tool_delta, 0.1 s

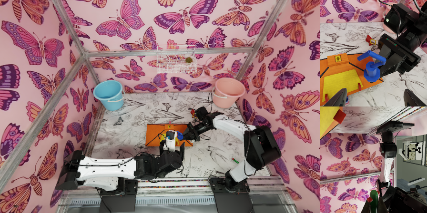R 105 689 328, -89 29 -34, 35 -3 -94, 7. L 71 627 278, 46 36 81, 89 -22 -40, 69. Camera 872, -1 78 63, 100 2 0

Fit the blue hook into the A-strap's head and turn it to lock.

R494509502498496501493 L500500500500500500501
